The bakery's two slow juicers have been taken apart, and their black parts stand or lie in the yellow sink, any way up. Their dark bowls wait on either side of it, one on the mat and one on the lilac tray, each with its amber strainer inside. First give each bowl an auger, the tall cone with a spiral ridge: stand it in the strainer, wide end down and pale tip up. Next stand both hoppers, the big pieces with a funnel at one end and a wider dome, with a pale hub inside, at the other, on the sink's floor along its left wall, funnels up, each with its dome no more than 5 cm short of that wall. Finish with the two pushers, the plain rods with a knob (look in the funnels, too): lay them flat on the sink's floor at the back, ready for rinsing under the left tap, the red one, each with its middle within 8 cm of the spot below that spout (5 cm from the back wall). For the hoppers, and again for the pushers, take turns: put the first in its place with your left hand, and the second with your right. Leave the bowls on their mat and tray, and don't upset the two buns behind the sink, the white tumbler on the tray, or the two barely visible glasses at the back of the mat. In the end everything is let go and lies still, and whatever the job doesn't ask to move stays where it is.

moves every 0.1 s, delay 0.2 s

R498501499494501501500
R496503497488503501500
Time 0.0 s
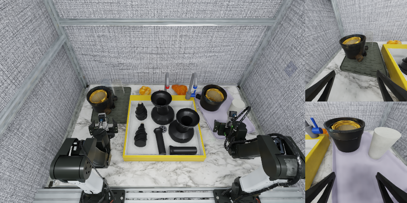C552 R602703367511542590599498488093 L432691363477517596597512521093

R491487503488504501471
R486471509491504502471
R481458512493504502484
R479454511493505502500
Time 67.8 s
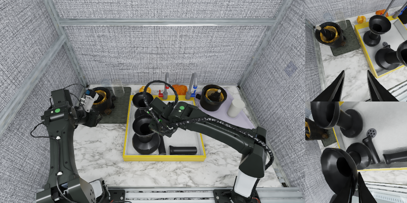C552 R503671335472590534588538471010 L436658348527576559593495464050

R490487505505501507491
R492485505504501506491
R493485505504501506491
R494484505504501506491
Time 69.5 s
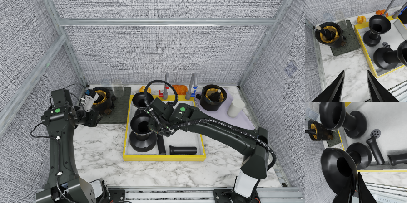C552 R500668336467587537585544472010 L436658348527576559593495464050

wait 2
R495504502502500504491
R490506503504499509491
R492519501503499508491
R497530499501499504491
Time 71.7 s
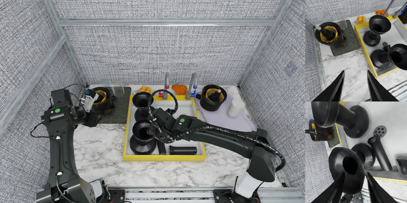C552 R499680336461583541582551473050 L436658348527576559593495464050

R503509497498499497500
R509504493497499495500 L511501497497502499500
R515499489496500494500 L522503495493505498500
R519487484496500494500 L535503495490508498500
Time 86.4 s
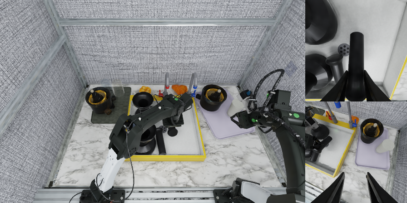C552 R594657343478577560594501534050 L525696357503597523600495508035

L477518551519486510490
L478516550518487509490
L478516548518488510490
L479515544516489510490
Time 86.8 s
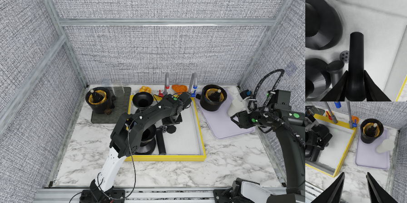C552 R594657343478577560594501534050 L523699363500596529599496516035

L479515540516490510490
L479514539515491510490
L479515539515491510490
L477518537514491510490
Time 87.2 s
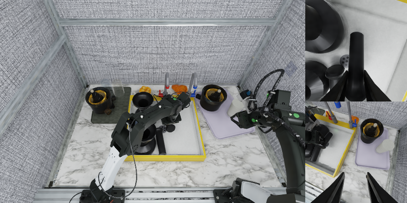C552 R594657343478577560594501534050 L522701366498595531598496521035

L477520536513491510490
L477518534513492510490
L478517533512493511490
L478516531512493511490
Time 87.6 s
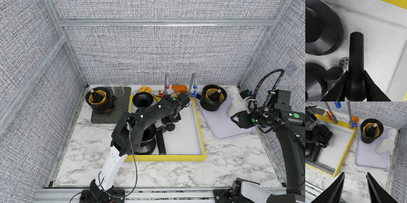C552 R594657343478577560594501534050 L522701368498595533597495523035

L478515531512493511490
L478514531512493511490
L479514531512493511490
L480512529512494510490
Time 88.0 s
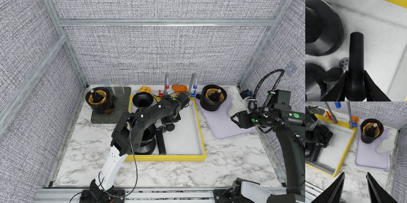C552 R594657343478577560594501534050 L522702368497595533597495523035

L484504523511495509490
L486500516509497508490
L489498511507498507490
L491497507505498506490
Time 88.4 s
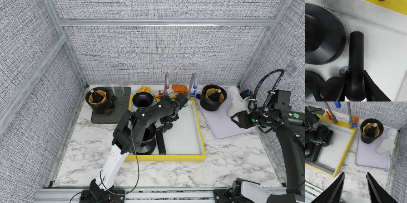C552 R594657343478577560594501534050 L519706373492592537596497527035

L493496505504499504490
L496496503503499503490
L498496501
L499497500
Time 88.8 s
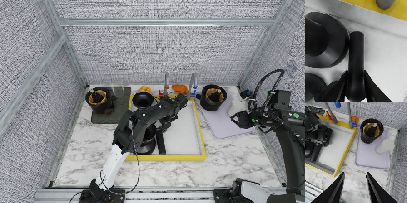C552 R594657343478577560594501534050 L517707375487590541596501528035

L500497499
L500498499
L500498499
L500498499
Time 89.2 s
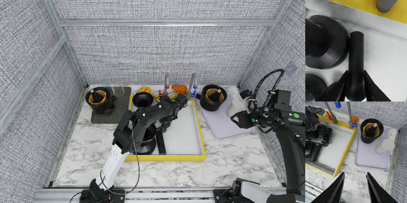C552 R594657343478577560594501534050 L516706376486590542596501528035

L500498499
L500498499
L500498499
L500498499
L500498499
L500498499
L502499508505501500490
L504500516511502500490
L503505514510503500490
L503508509507503499490
L503504506504503499490
L503506504502502499490
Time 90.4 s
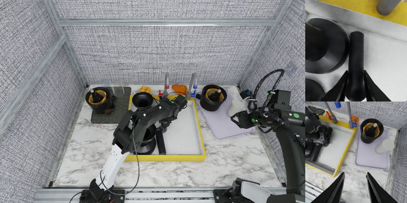C552 R594657343478577560594501534050 L516708378485587547596501528035

L504507503
L504507503
L503507503501502499539
L504507503501502499539
L504506503501502499532
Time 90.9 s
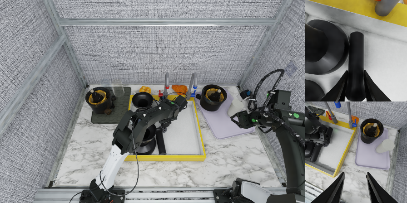C552 R594657343478577560594501534050 L516708378485586548596501527038

L504504502
L503503501
L501503499
L501503499
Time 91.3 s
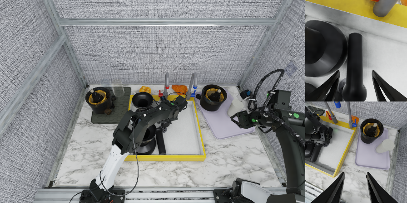C552 R594657343478577560594501534050 L516709379486586550596500526072

L501502499
L500502499
L499496492498500501500
L497490486497499502500
L496479478496499503500
L496467472496499503500
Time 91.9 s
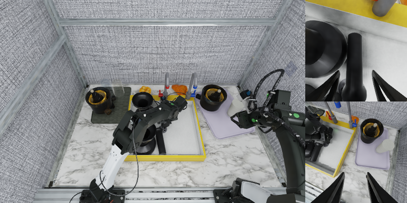C552 R594657343478577560594501534050 L516709379486586550597501526072

R496504502498503500500 L499454469497500503500
R492508504497505499500 L502441470498500503500
R490509505496506499500 L501438476499500502500
R483512508495507500500 L500437482499503501500
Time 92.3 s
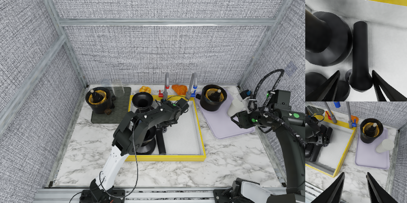C552 R594658343479578559594501533050 L515707371481588543597509524072

R478512511495508501500 L496439484498506502500
R475514513495507502500 L496440487497509501500
R471515513495508503500 L489442491498511500500
R468515513495508503500 L481446493497512498500
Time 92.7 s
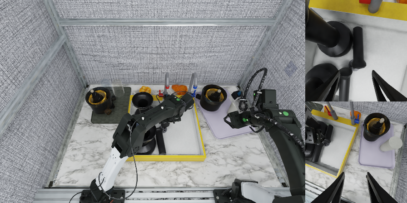C552 R586661344480582554595502532050 L518693368482588543597510520072

R463514514495507504500 L474448495497512497500
R475510512497507503500 L478458498498509497500
R475509512498507503500 L475463498499509497500
R470508511498506503500 L474466496500510496500
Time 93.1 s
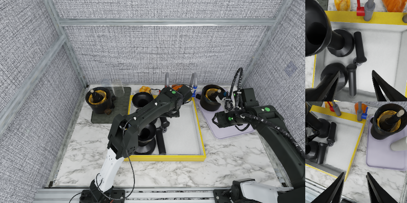C552 R575667346479586547595507530050 L514681367487589543599510509072

R460511510497504504500 L470464496500510496500
R468508510498504503500 L476465498502508495500
R469506510499506504500 L476465499504508494500
R466504510500506504500 L475471495504510494500
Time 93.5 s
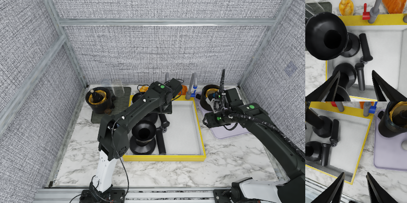C552 R565672347478588542595511528050 L505674368491590542600510502072

R458506509499505505500 L471471493504511493500
R466503510500505504500 L477470497505509493500
R466502508501506505500 L478470496506510492500
R463502506501506506500 L477474493506511493500
